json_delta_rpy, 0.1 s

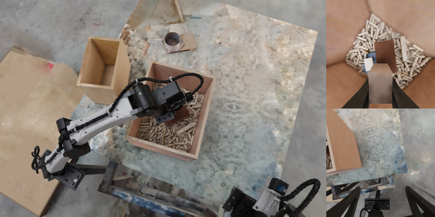R 271 -341 316, 48 0 -88, -1 -100 0, 94. L 420 6 183, 29 -15 -94, -65 -76 -8, 36. Camera 219 -90 942, 25 14 -96, 50 -87 0

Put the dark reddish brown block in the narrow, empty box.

{"left": {"position": {"x": 0.3, "y": -0.7, "z": 1.6}, "rotation": {"roll": -0.2, "pitch": -0.1, "yaw": -0.1}, "grip": 0.00}}
